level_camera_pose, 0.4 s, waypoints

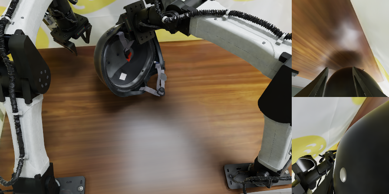R -55 462 449, -66 65 37, 37 71 -60, 26. L -198 548 447, 13 99 -6, 52 -2 85, 57. Camera 674, 3 90 43, 100 -4 0
R486616362434565537537571440026 L451637362513599494552498585057

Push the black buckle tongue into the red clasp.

R484611352443578524573562471000 L448629358536593497544486589055
